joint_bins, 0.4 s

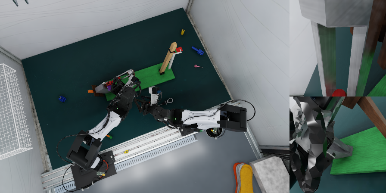R joints 62 69 22 27 30 56, 231 -38 146, 82 49 -30, 19 -72 -67, 56. L joints -51 101 54 15 -48 42, 375 43 139, 94 3 -35, -31 -40 -86, 28. Camera 9 12 1093, 23 -8 -97, -34 -94 0

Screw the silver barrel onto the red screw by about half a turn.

128 128 128 128 128 128 157 145 124 163 54 182 129 0
